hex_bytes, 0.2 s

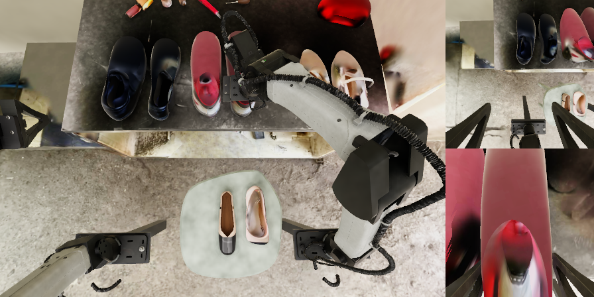R 73 566 312, -2 93 37, 100 2 1, 93. L -351 324 126, -1 89 46, 100 1 0, 94. Camera 638, 1 97 23, 100 -1 0

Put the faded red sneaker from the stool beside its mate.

8137F67F580480880501280080080080080080000E
